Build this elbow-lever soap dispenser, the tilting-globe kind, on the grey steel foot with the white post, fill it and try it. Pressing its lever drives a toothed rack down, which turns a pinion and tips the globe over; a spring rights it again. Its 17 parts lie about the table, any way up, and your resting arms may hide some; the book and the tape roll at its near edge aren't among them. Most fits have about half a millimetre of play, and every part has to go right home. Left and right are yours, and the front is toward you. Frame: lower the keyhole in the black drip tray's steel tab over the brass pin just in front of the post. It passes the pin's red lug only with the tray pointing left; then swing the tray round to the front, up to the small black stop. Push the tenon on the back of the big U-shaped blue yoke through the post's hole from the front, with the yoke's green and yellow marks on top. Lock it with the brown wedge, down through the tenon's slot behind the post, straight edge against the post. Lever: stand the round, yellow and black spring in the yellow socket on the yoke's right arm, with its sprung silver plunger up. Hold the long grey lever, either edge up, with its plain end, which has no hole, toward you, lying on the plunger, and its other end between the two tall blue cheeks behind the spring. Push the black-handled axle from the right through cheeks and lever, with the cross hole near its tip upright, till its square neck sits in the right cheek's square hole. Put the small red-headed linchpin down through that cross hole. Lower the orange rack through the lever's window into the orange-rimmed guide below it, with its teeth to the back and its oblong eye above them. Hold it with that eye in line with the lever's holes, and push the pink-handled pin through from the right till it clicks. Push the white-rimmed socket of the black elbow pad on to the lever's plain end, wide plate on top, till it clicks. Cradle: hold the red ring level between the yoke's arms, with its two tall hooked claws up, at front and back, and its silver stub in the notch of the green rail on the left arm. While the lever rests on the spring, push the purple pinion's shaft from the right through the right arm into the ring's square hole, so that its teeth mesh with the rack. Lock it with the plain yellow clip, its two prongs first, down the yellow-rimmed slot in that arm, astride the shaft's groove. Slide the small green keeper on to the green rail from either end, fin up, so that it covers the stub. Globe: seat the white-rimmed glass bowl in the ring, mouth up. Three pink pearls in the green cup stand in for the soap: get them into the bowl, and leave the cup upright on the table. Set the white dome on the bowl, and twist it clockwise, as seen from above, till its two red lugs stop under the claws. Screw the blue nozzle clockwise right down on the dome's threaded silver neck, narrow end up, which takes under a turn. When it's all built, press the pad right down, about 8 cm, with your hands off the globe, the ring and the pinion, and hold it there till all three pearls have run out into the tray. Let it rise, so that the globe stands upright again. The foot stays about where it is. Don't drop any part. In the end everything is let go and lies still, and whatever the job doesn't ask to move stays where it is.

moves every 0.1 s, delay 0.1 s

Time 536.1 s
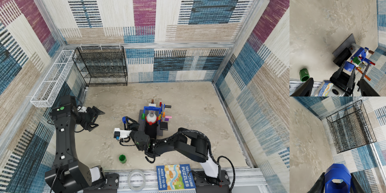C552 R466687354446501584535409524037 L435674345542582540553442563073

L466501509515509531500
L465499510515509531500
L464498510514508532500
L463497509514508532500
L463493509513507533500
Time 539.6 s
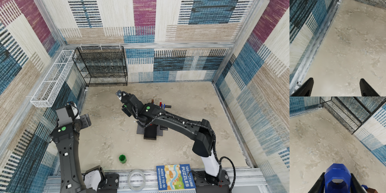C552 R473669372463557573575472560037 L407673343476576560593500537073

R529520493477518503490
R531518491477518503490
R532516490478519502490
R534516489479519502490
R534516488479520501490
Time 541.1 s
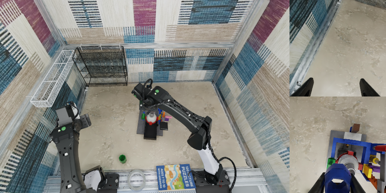C552 R502677366496590543600508494037 L407673343476576560593500537073

R518510487492507495490
R515512489494504495490
R514514489495502495490
R514515490495501495490
R512507492497501497490
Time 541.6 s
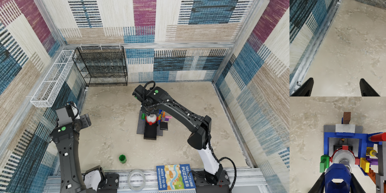C552 R505683364501593537599504488037 L407673343476576560593500537073

R511500494
R511496493
R511492493
R511490492
R511490492
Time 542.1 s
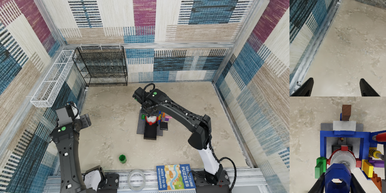C552 R505686364501593536599504487037 L407673343476576560593500537073

R511490492
R512490491
R511491492
R509494494
R506498496
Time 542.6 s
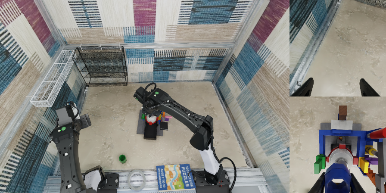C552 R507683363501593537599505487037 L407673343476576560593500537073

R503503498
R502503500
R500502501
hold
hold
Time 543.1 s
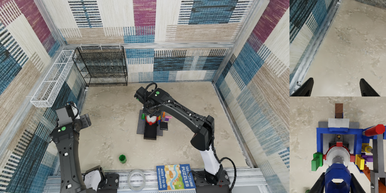C552 R508683362502593536599503487037 L407673343476576560593500537073

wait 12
R500502500
R499505500
R499508500500500498490
R499510501
R500513500500500497490
R501512500
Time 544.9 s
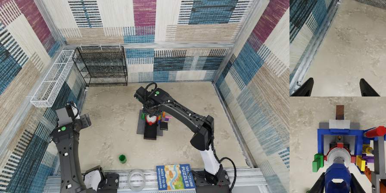C552 R507683363502593536599503487037 L407673343476576560593500537073

R501509499
R501506500
R501505499
R501505499
R501505499
R501505499
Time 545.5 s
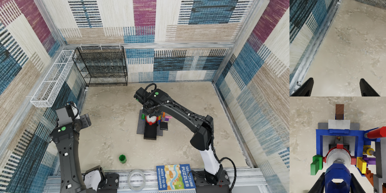C552 R507685363503593536599502487037 L407673343476576560593500537073

R501504499
R500503499
hold
hold
hold
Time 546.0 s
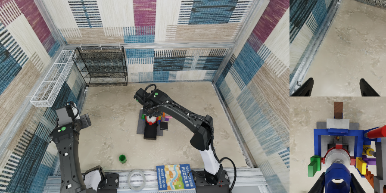C552 R508686363504593536599501486037 L407673343476576560593500537073

R500502500
R500505500499501500490
R500507500
R500507501
R500508500
R500507501
R500505501
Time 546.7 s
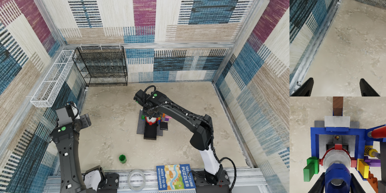C552 R508690363505594535599499486037 L407673343476576560593500537073

R499504501
R500504500
R500503501
R500500500500500500490
hold
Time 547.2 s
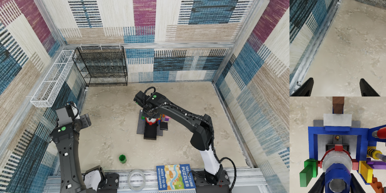C552 R508692363505593535599500486037 L407673343476576560593500537073

R500499500
hold
R500499500500500500525
R500499500500500500525
R500499499500500500522
hold
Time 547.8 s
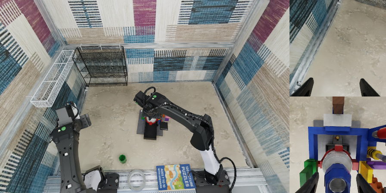C552 R508692363505593535599500486060 L407673343476576560593500537073

hold
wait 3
R500491497 L512498509499507500481
R500484494 L523497519498513500481
R499483494 L524497520498513500490
R499482493 L529499520498515500500
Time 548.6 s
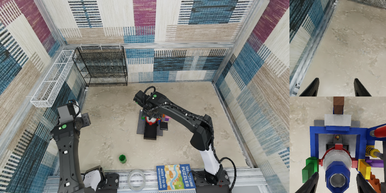C552 R507689362505593536599500487060 L410672346480577561595500532055

R501483492 L532500520498517500500
R501484493 L531499519498517500500
R501479498500501502500 L535499519498518500500
R501473502502500505500 L538499519498518501500
R501472505502500507500 L537499516498517500500
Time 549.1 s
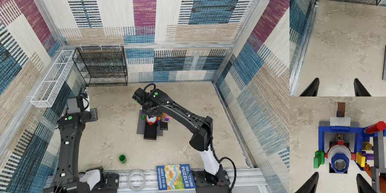C552 R506680361502593538599503487060 L423672355493578562599501510055

R502468506503499509513 L538500515497517500500
R503462506504498510513 L539501514497518500500
R503462506504498511507 L540502512497518500500
R504455504505497513500 L542503510497518500500
R505450502505496514500 L543504508497518500500
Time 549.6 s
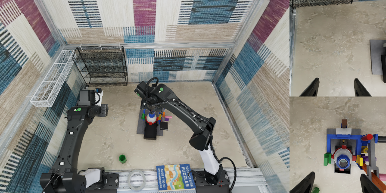C552 R506671364495590543599511488073 L437671361505580560600501491055

R506445501506496515500 L543503507497518500500
R509439500508496516500 L543504505497517501500
R511440498508495515500 L543504504497517501500
R513441497508494515500 L544505502497517501500
R510452497507495513500 L531504501497513500500
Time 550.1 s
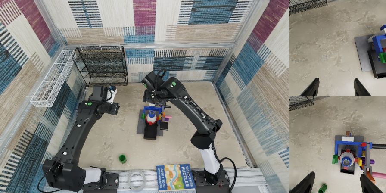C552 R508653367480584551596527492073 L455672366518581556595501468055

R513455498507493512500 L532505499497513500500
R515454499508491513500 L537506497497515500500
R517446502510490515500 L546506496497517501500
R512452501510492514500 L535506496497514500500
R511455503512490514500 L533507495497513500500
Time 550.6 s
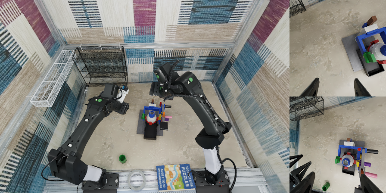C552 R515642368472579554593536497073 L467673366526582551589501454055

R513460504512487513500 L536507494497514501500
R516457508515485514500 L545507493497517501500
R509457509515488514500 L536507493498514501500
R507463507517486512500 L533509491497513501500
R506469506517484511500 L535509489498513501500
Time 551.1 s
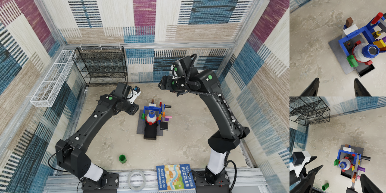C552 R524635371462572558590543507073 L481675365533583545580501440055

R513474508518483510500 L543510489497516501500
R509468509518487510500 L534509489498513500500
R510472506521485510500 L533509490498512500500
R512479503524482509500 L535510489498512500500
R515485502522483508500 L535511490498512500500
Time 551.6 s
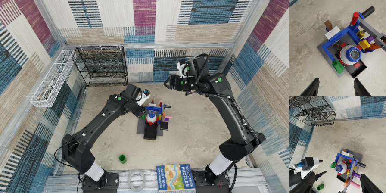C552 R533638373451565558587545522073 L494677362538585537570500429055

R518484502526483508500 L531515494499510500500
R514485499529482507500 L521517499499507499500
R513493495528481506500 L516516502500505499500
R514493493529482505500 L512514500500504499500
R513494491530482504500 L509513497499503500500
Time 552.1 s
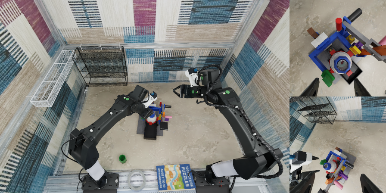C552 R544646373444557561583543536073 L502681362541584535565500424055

R513498487530482503500 L506511495498503500500
R505488490526485503500 L505512494497503501500
R504489489526486502500 L504512494497503501500
R504494486527486502500 L504512493497503501500
R509506480526486501500 L503511494498503501500
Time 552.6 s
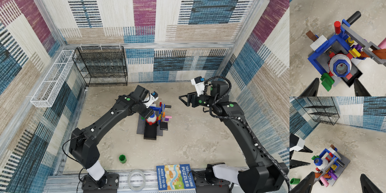C552 R552656369436544563577534554073 L503682362541584535564500423055

R507498484523488501500 L502508495
R504495484525488500500 L501504498
R503499481526487499500
R505509476525487499500
R503501481522489499500
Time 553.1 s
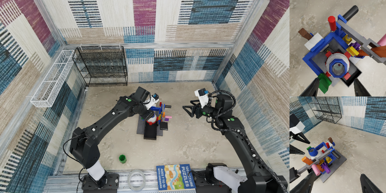C552 R557665362433537565574525562073 L504684361542585533563499422055

R500496483522489499500
R498494484521489499500
R498498483519490499500
R499498485517491499500
R497494488515492499500
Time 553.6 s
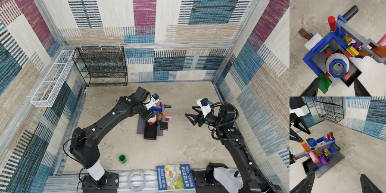C552 R560673356431529566571514569073 L504684361542585533563499422055

R497493489514492499500
R496493489513493500500
R497495489512493500500
R497495489511493500500
R497494490511494500500
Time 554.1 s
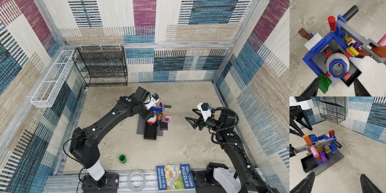C552 R561675354429526566570508571073 L504684361542585533563499422055

R497495490511494500500
R496494491510494500500
R496491493509494500500
R496489494509494500500
R496489494508495501500
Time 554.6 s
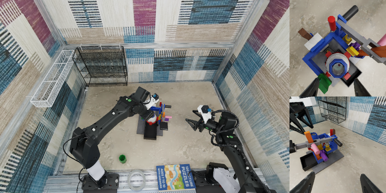C552 R561676353429525566569505572073 L504684361542585533563499422055

R496490495507495501500
R496490494507495501500
R497492495506496501500
R498495496504497501500
R498498498
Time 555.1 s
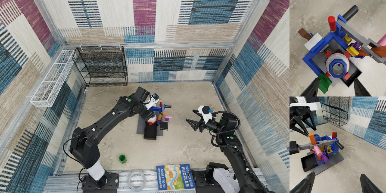C552 R560674352426520565566501575073 L504684361542585533563499422055

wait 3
R500502501
R500502501
hold
R501502501
R501502501
R501501501
hold
hold
L503506502
L505511503500499500500
L505511503
